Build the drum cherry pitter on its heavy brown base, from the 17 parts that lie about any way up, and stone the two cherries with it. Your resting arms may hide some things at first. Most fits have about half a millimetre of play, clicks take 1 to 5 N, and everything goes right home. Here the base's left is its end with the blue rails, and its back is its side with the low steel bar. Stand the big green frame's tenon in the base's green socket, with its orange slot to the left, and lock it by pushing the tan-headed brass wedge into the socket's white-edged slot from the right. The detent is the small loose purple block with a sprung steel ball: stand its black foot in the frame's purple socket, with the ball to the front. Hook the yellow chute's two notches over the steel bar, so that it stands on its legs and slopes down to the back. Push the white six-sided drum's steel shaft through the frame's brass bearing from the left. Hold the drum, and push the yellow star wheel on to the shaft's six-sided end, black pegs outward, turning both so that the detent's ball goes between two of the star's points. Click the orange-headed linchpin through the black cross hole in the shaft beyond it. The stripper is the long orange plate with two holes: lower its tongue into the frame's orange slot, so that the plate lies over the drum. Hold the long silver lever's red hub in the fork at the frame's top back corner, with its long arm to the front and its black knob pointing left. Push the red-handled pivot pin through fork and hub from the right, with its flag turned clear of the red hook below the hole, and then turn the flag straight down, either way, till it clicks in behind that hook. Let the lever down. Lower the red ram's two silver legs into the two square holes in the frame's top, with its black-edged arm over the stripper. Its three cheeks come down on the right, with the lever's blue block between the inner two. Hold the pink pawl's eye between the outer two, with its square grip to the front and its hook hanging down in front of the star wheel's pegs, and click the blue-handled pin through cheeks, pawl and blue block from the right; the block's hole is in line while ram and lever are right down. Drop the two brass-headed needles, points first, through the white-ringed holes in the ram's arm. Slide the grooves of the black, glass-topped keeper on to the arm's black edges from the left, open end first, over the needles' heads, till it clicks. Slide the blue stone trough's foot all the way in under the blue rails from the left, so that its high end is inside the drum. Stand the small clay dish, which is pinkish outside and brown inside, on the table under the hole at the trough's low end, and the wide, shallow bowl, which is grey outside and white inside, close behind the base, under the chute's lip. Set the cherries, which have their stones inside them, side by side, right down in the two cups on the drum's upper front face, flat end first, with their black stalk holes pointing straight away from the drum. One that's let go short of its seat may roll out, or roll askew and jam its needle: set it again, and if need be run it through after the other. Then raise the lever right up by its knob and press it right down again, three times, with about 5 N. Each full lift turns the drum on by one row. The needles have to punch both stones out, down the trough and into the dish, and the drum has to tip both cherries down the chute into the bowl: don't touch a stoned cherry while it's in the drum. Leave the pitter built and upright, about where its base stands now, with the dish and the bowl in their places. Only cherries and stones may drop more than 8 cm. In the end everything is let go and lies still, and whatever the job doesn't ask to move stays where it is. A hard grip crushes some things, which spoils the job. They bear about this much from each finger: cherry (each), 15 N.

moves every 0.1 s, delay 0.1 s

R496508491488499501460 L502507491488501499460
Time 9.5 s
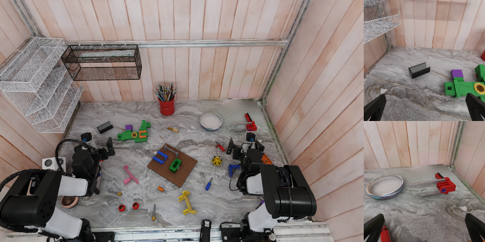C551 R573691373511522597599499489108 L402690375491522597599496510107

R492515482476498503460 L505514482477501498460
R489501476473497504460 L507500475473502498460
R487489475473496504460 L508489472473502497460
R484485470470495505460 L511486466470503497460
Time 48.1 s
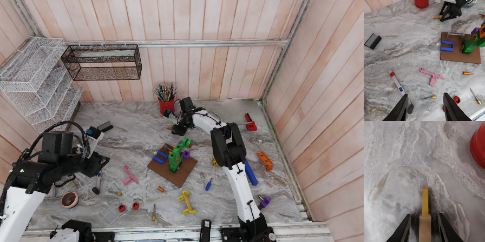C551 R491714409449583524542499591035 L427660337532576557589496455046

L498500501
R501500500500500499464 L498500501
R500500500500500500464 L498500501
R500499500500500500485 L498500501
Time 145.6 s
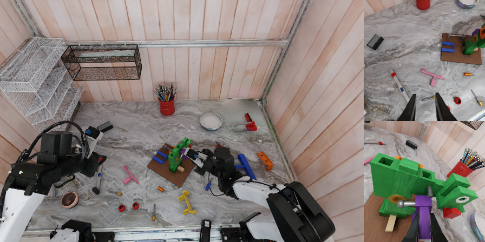C551 R509685355428533561547459578013 L427660337531575558590497456024

R500501502
R500501502
R500501502
R500501502
R500501502
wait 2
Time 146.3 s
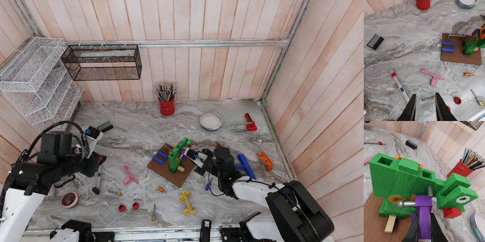C551 R509686355428533561547459578013 L427660337531575558590497456024

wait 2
R500495500
R499490499
R499490499
R500491500
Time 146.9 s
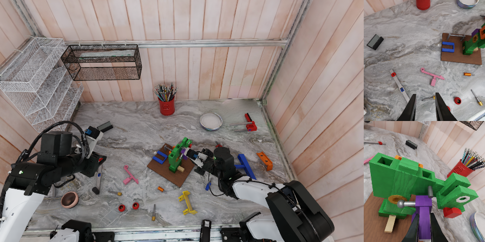C551 R509685355428533561547459578013 L427660337531575558590497456024

R499492501
R499493501
R499493501
R499493501
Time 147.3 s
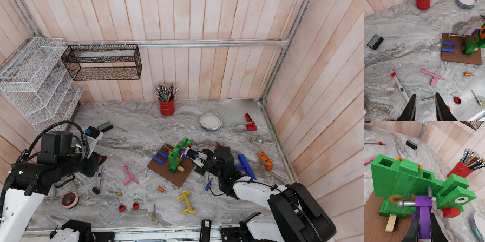C551 R509685355428534561547459578013 L427660337531575558590497456024

R499493501
R499493501
R499493501
R499494501
R499496501
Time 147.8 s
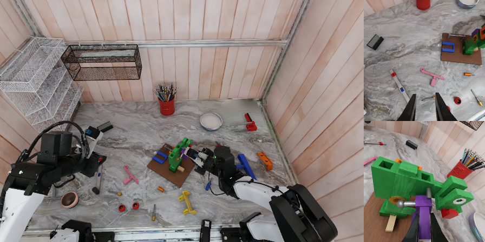C551 R509684355428534561547459578013 L427660337531575558590497456024

R499498501
R499497501
R499497501
R499497501
R499497502
R499497502
R499497502
R499497501
R499497501
R499498501
R499498501
R500498501
R500498501
R499498501
R500501502
R501503502
R500503502
R500503502
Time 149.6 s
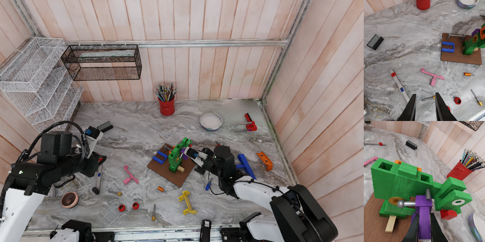C551 R509684355428534561547459578013 L427660337531575558590497456024

R501503502
R501503501
R501502501
R501503501
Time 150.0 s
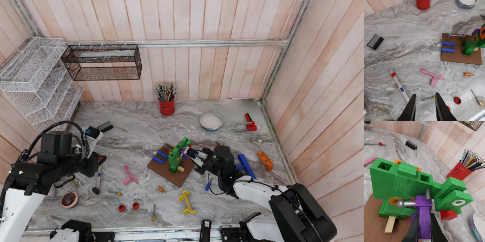C551 R509684355428534561547459578013 L427660337531575558590497456024

R501503501
R501503501
R501503501
R501503501
R501503501
R501503500
R500502499
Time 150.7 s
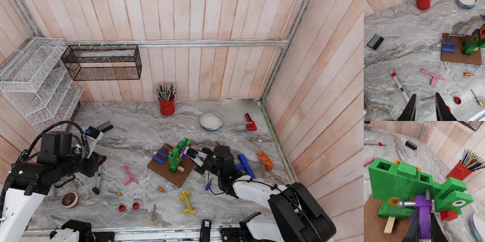C551 R508684356428533561547459578013 L427660337531575558590497456024

R500502498
R500503498
R501504498
R501504498
R501504498
R501504498
R501504498
R501504498
R500504498
R500504498
R501504498
R501504498
R501504498
R501503498
R501503498
R500504498
R501504498
R501504498
R501504498
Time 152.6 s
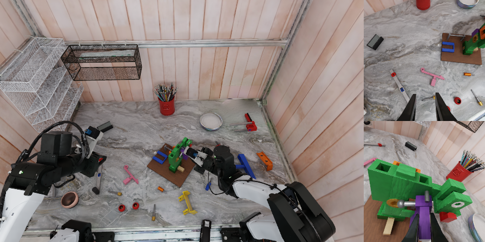C551 R508684355428533561547459578013 L427660337531575558590497456024

R501504498
R501503498
R501504498
R501503498
R501503498
R501503498
R501504498
R501503498
R501503498
R501503498
R501504498
R501503498
R501503498
R501503498
R501503498
R501503499
R501502499
R501502499
R501502499
R501502499
R501502499
R501502499
R501502499
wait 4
R501500501
R502500501500501500490
hold
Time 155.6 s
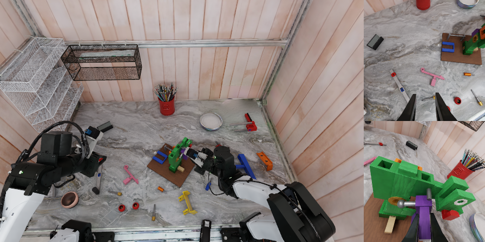C551 R509685355428533561547459578013 L427660337531575558590497456024

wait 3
R501500501498501502490
R501501502497501502490
R501503502495500503490
R500504502494500504490
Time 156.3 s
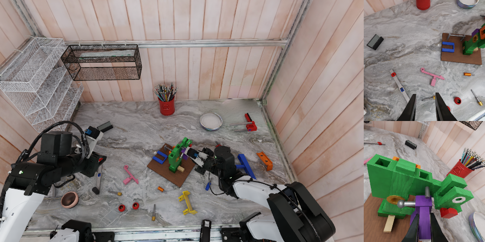C551 R509685356428533561548459578013 L427660337531575558590497456024

R499504501494500504490
R498503501495500503490
R499506500493500503490
R500508500491500503490
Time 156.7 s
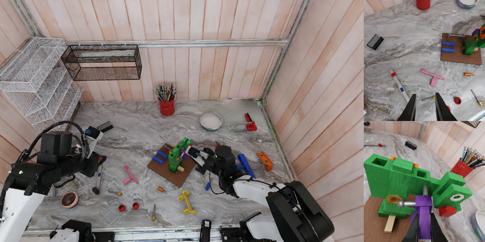C551 R510685356428533560549463579013 L427660337531575558590497456024

R501511500488500503490
R501512499487500503490
R501512499488500501490
R500512499490500500490
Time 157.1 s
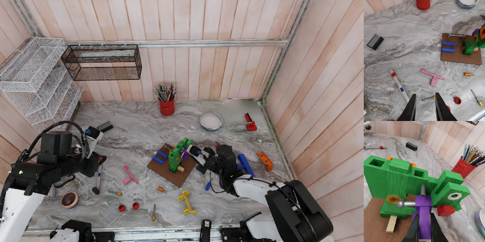C551 R510686356426533559550468581013 L427660337531575558590497456024

R500512498491500499490
R500512498492501499490
R500512498492501499490
R501512498492501499490
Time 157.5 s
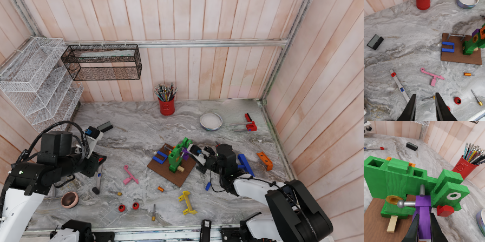C551 R510686356426534558550469581013 L427660337531575558590497456024

R501512498492501499490
R500512498492500499490
R500512498493500499490
R500512498493500499490
R500500500500500500490
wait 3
R501502501495501503490
R501503503490501506490
R502503505485501509490
R502504506482501511490
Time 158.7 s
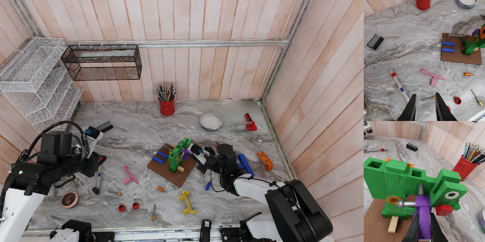C551 R511686357425533557551475582013 L427660337531575558590497456024

R502505506480500511490
R501505506480500511490
R500506503484500508490
R499506502487500505490
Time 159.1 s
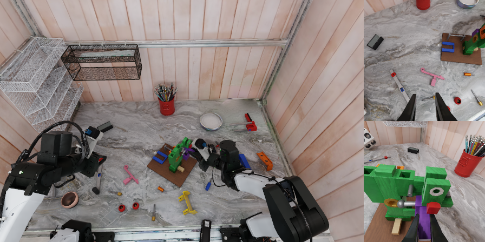C551 R512686359421532552553491585013 L427660337531575558590497456024

R499506501491501502490
R499504502493501501490
R500506501494501500490
R500509501493501500490
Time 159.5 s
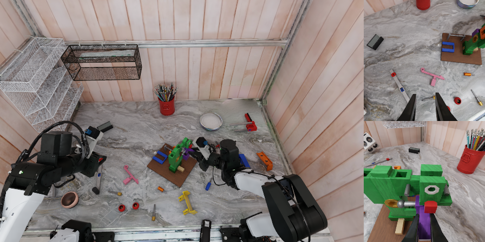C551 R512687359421533551553495585013 L427660337531575558590497456024

R500509501494501500490
R500512500493501499490
R501514499493501499490
R501514499493501499490
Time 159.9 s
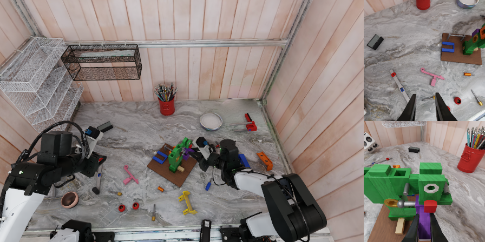C551 R512687359421534551553496585013 L427660337531575558590497456024

R501516499493501499490
R501517498493501499490
R501516498494501499490
R501516498494501499490
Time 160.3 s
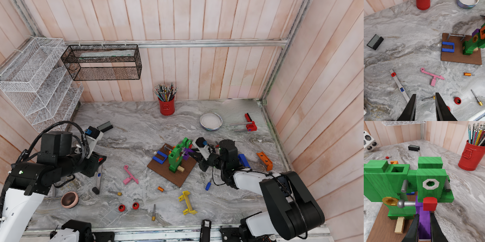C551 R512689359421535551553498585013 L427660337531575558590497456024

R501517498495501499490
R501517498495501499490
R501517498495501500490
R501517498496500500490
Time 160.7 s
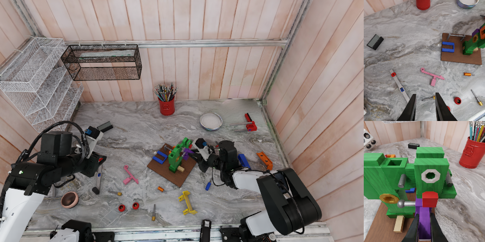C551 R512692359421536550553498585013 L427660337531575558590497456024

R501515498496500500490
R502515496495501499490
R503516495493501498490
R503519494492501498490
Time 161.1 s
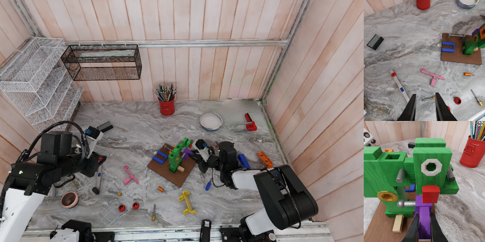C551 R512693359421535550553498585013 L427660337531575558590497456024

R503520494491501497490
R504523493490501497490
R505525491489502496490
R505528490488502496490
R506529490487502496490
R506531489486502495490
R507534487485502495490
R507537486484502494490
R507537486483502494490
R508540485482502494490
R509543483481503493490
R509545482480503493490
R500500500500500500490
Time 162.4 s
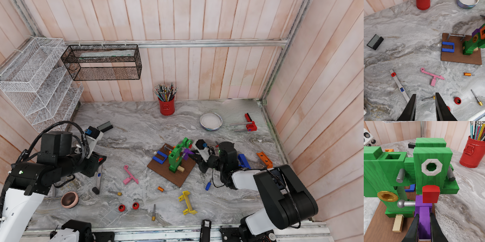C551 R512693359421535551553498585013 L427660337531575558590497456024

R500500500
R501503499
R501504499
R501505497497500499514
R501507495496499499512
R509507487495498498510
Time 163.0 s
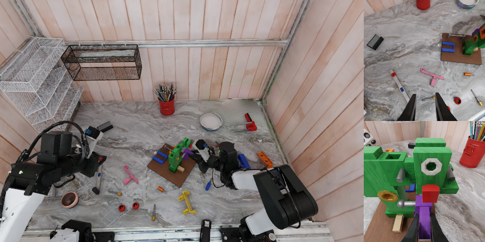C551 R512693359421535550553498585024 L427660337531575558590497456024

R517506480494497498500
R529500483492500496500
R536496489491503495500
R543501511484511492500
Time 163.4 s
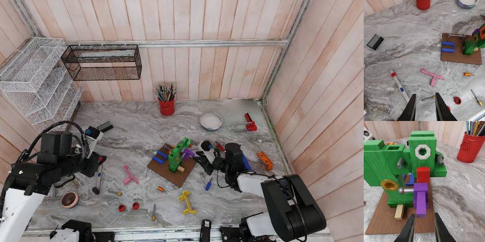C551 R521692357424538553557499582024 L427660337531575558590497456024

R548506530479516490500
R548507546476520488500
R549511551474523486500
R545515550473523485500
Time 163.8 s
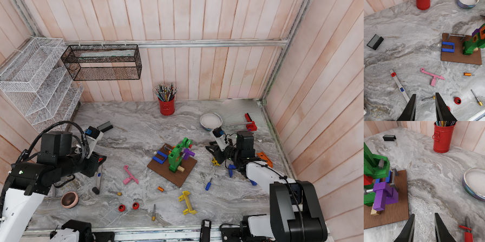C551 R536688372439552560572505569024 L427660337531575558590497456024

R543516550473523485500
R540518549474522486500
R538520547475521487500
R534522542476519488500
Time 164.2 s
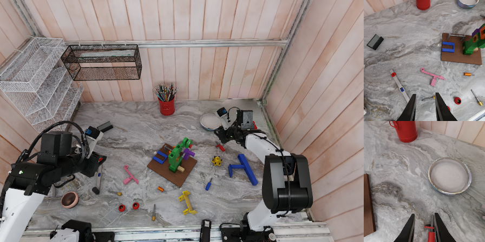C551 R546688392460570559585505552024 L427660337531575558590497456024

R532523538477518489500
R528523533479516490500
R526523529481514491500
R522523525483512492500
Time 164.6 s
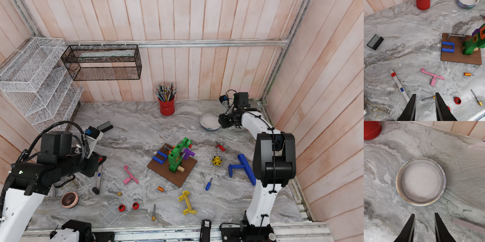C551 R554692409475581553592503539024 L427660337531575558590497456024

R520523524485511493500
R513524519489508495500
R508526516492506497500
R503525507493504498500
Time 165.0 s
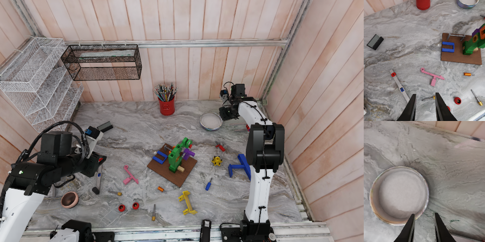C551 R557697419483586548595500532024 L427660337531575558590497456024

R500521504495502499500
R499514501496502500500
R499508500497501500500
R499507500497501500500
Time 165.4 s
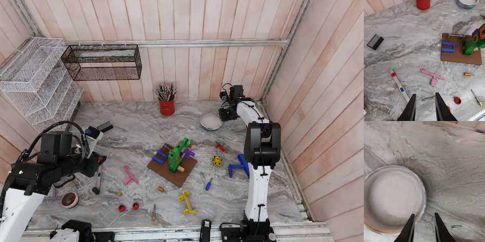C551 R558700420484587547595500531024 L427660337531575558590497456024

R499507500497501500500
R498507500497501500500
R498507500497501500500
R498507500497501500500
R499507500497501500500
R499507500497501500500
R499507498497501500500
R499506497497501500500
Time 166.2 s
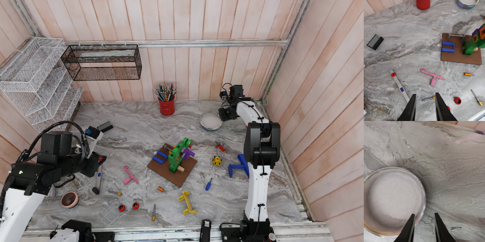C551 R558701420484587547595500531024 L427660337531575558590497456024

R500506498497501500500
R500506498497501500500
R500506498497501500500
R499506497497501500500
R499505497497501500500
R499505497
R500504498
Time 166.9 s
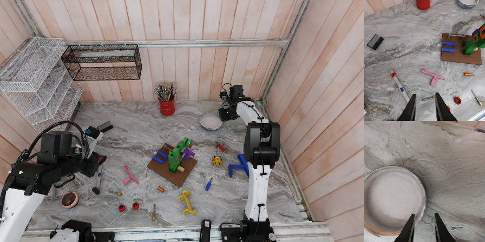C551 R558701420484587546595501531024 L427660337531575558590497456024

R500504498
R500504499
R500504499
R500504498
R500504498
R500504498
R500504498
R500511502
R499516506
R499519508
R499516507
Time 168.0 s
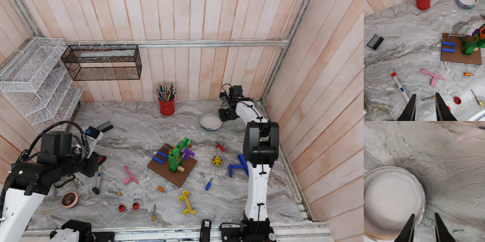C551 R558705421485588544595501530024 L427660337531575558590497456024

R499510507
R498506509
R498504510
R497506509
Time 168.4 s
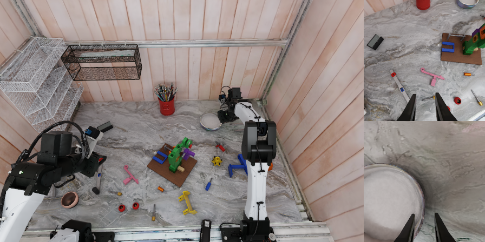C551 R558708422485589544595502530024 L427660337531575558590497456024

R497507507
R497507507
R496506507
R496503506
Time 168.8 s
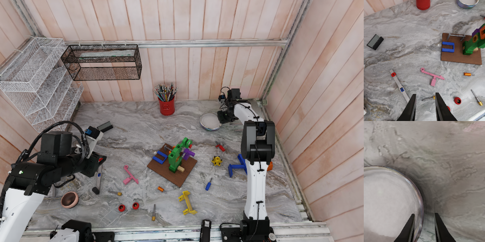C551 R558710423485589544595502530024 L427660337531575558590497456024

R496502505
R496502503
R496501503
R496501503
R496501503
R496501503
R496501502
R496501502
R496501502
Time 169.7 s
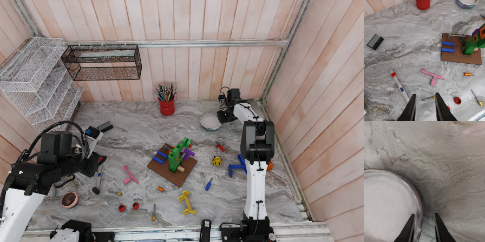C551 R558711424485588544596501530024 L427660337531575558590497456024

R496501502
R497501502
R497501502
R498500501
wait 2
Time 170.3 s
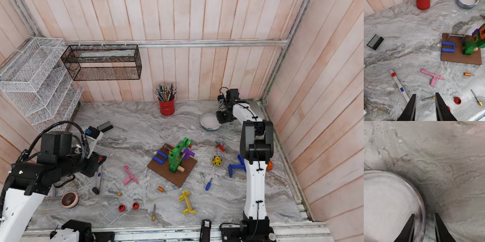C551 R557711424485588544595501530024 L427660337531575558590497456024

R500499501501500500476
R500499501500500500476
R500500500500500500491
R501501498499500499495
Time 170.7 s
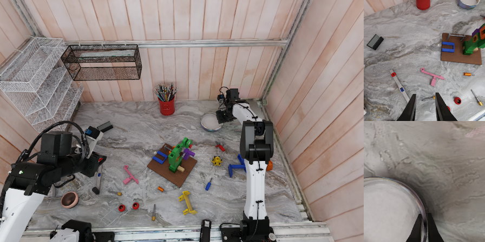C551 R557711425485588545595501530006 L427660337531575558590497456024

R501501498499500499495
R501501499499500499495
hold
hold
hold
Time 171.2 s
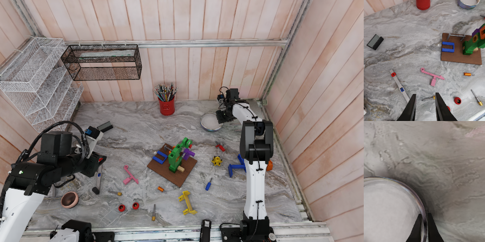C551 R557711425485588545595501530006 L427660337531575558590497456024

hold
hold
hold
hold
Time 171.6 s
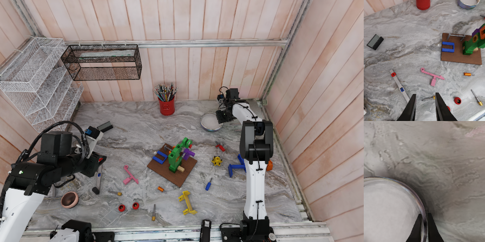C551 R557711425485588545595501530006 L427660337531575558590497456024

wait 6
R500487497
R500474494499501500494
R491464490499500500495
R480454487501499500495
R467451485504497501495
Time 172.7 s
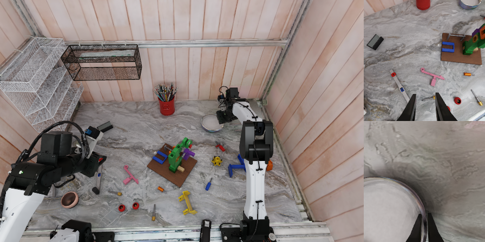C551 R557710422488591539596500529006 L427660337531575558590497456024

R459446484507496502495
R457446484509496503495
R459453483509496504495
R461462482508497504495
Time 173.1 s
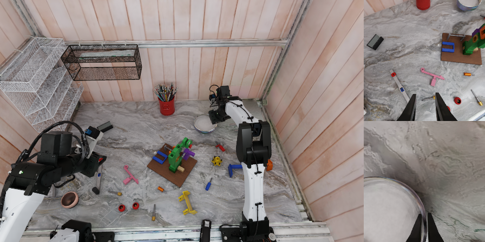C551 R543702416486591539593499536006 L427660337531575558590497456024

R465468485508497504495
R463472486508497504495
R461473487509497504495
R468472491509498504495
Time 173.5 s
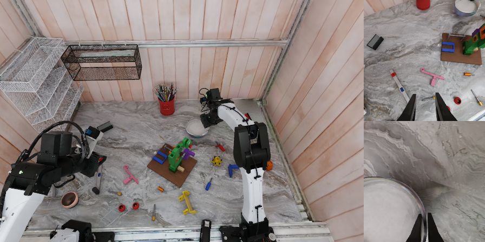C551 R532702409485591537591498541006 L427660337531575558590497456024

R467476490509498505495
R469479491509498505495
R476480494509499505495
R476480496509499505495
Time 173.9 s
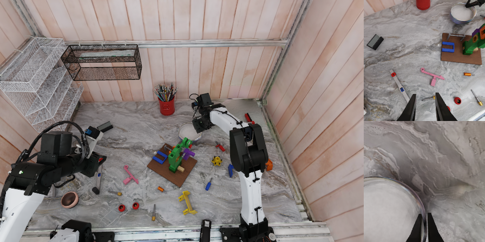C551 R523704403484592536589498545006 L427660337531575558590497456024

R477479498509499505495
R479479498509499506495
R483480501509499506495
R488481503509500506495
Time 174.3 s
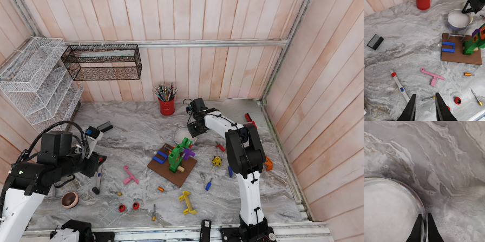C551 R518708400483592536588497547006 L427660337531575558590497456024

R492481506509501506495
R493481506509501506495
R493481506508500506495
R493482505507500505495
